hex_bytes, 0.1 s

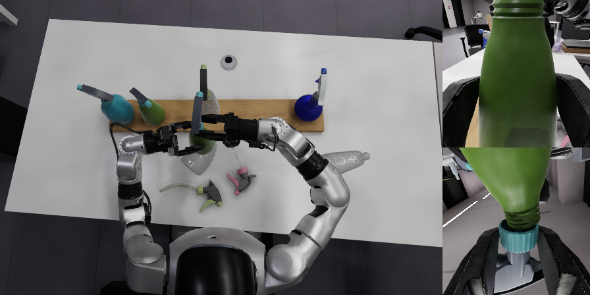R -63 581 167, -99 6 9, -10 -21 -97, 27. L -64 647 162, 99 -2 16, 16 -2 -99, 52. Camera 859, -2 98 20, 100 2 0

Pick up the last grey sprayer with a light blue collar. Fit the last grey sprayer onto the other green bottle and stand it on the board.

8168058128027F57E7FF07F28028028078007FADA7
